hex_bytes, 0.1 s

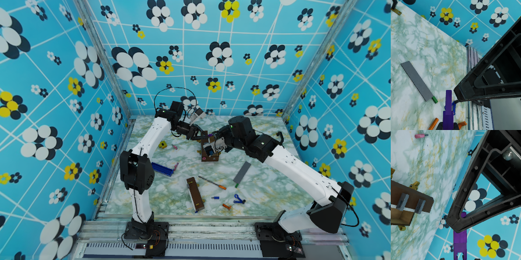R 85 574 449, -52 56 64, -36 -83 43, 22. L 44 592 458, 92 34 -18, 6 -59 -80, 7. Camera 883, -1 77 64, 100 1 0

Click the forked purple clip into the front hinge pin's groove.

8017FB808800800800BD9800800800800800800FFF
